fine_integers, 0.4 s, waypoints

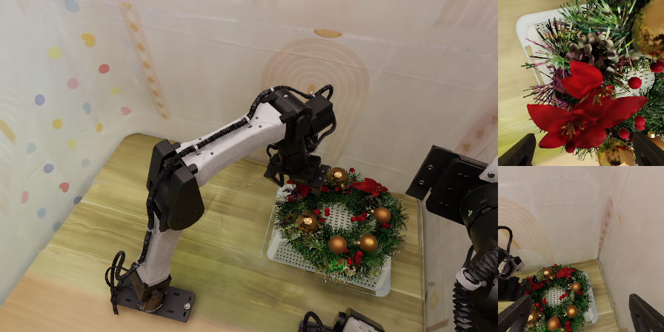R 160 -271 490, 86 -21 -46, -24 -97 -1, 94. L 288 -71 197, -4 -26 -96, -23 -94 26, 89. Camera -121 -42 801, 59 14 -80, 23 -97 0
15996,-27112,49013,25682,-3264,15576,9393,28795,-7139,19703,28555,-3439,-102,8913

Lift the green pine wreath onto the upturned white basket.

15985,-27038,48954,25623,-3312,15565,9400,25425,-3174,24309,27587,-3531,1044,9005
